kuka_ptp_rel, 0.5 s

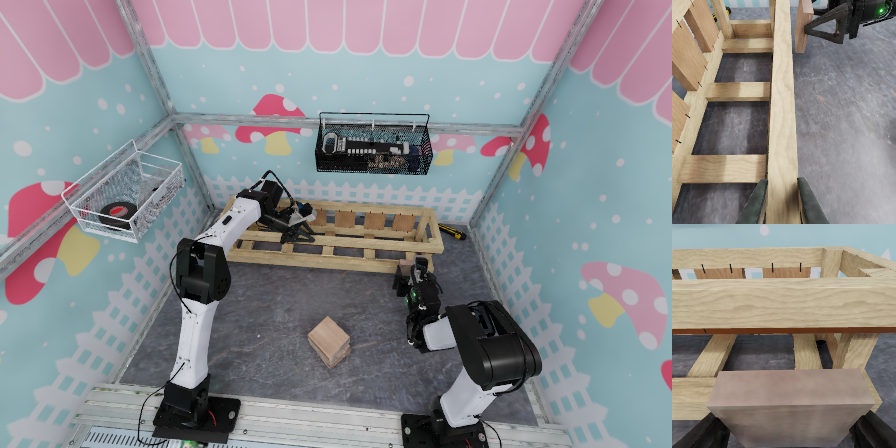R joints 12 98 21 66 13 2, 405 -254 111, 98 -1 -18, -1 -100 1, 77. L joints -11 132 124 -65 56 71, 460 71 175, 0 -84 -54, -100 1 -1, 19. Camera -105 -41 824, 70 4 -72, 7 -100 1

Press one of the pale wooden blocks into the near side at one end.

R: PTP_REL {A1 0.05, A2 -0.48, A3 0.14, A4 -0.84, A5 0.18, A6 -0.16}
R: GRIP(36.2)
L: PTP_REL {A1 0.00, A2 0.04, A3 0.09, A4 -0.09, A5 0.00, A6 0.03}
L: GRIP(0.0)
